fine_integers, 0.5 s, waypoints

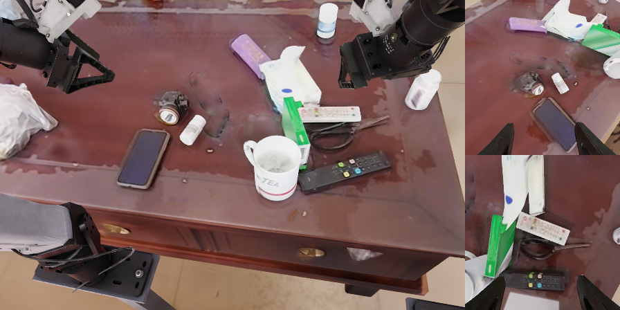R 333 -111 173, 35 25 -90, 46 -89 -7, 75. L 269 323 218, 51 -48 -71, -68 -73 1, 63. Camera -109 -10 554, 55 18 -81, 19 -98 -9
33307,-11107,17268,-28304,-6629,-6090,7531,26856,32349,21849,24832,-9739,10178,6322

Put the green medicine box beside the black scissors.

31002,-1823,13696,-30733,-5099,-716,6124,26848,32332,21851,24827,-9736,10165,6350
